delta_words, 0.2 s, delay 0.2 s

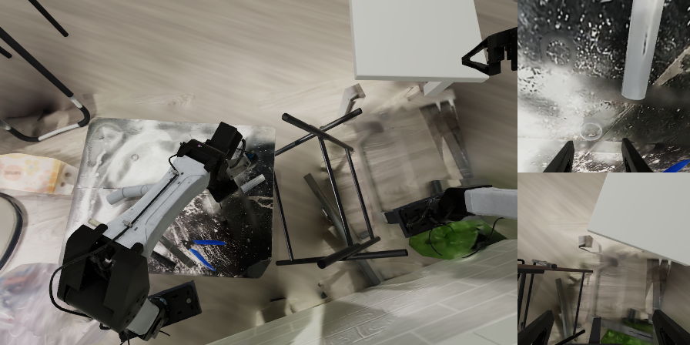R 448 429 340, -16 88 45, 95 1 32, 95. L -101 708 129, 2 100 -2, 56 -3 -83, 46. Camera 749, 0 97 23, 100 0 0

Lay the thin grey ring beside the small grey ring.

R right 0 L left 16 up 11 near 1 tipaway 1 cw 1 tipleft 1 open 1
